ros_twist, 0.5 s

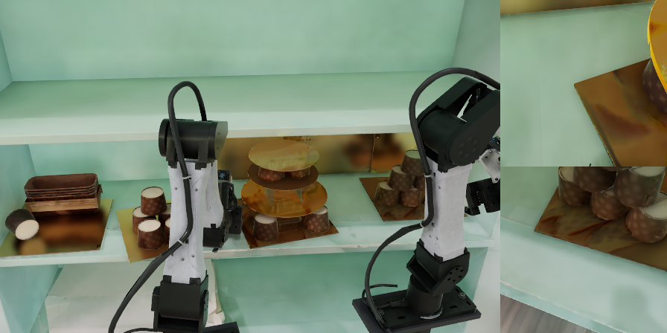R 142 -411 141, 77 14 -62, 17 -98 -1, 91. L 399 74 12, 85 -33 -42, -37 -93 0, 0. Camera -571 253 680, 85 -21 -48, -24 -97 0

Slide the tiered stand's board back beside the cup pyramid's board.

right_twist: {linear: {x: 0.000, y: 0.000, z: 0.000}, angular: {x: 0.00, y: 0.00, z: 0.00}}
right_gripper: {position: 0.092}
left_twist: {linear: {x: 0.002, y: -0.018, z: 0.002}, angular: {x: -0.01, y: 0.00, z: -0.08}}
left_gripper: {position: 0.000}
